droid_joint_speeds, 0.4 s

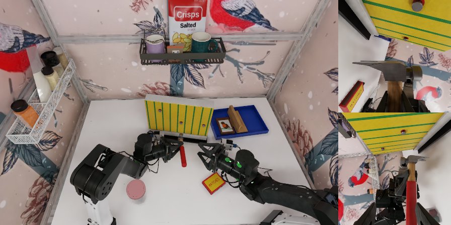R joints 34 70 18 44 -15 94, 277 -65 188, 65 75 -14, -18 -3 -98, 56. L joints -27 104 36 56 39 -94, 333 12 133, 38 -91 -17, 26 -8 96, 18. Camera -121 64 888, 65 0 -76, -2 -100 -1

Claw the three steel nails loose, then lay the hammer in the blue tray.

[0.01, 0.00, 0.00, 0.00, 0.01, 0.00, 0.42, 0.00, 0.00, 0.01, -0.02, 0.00, 0.00, 1.00]
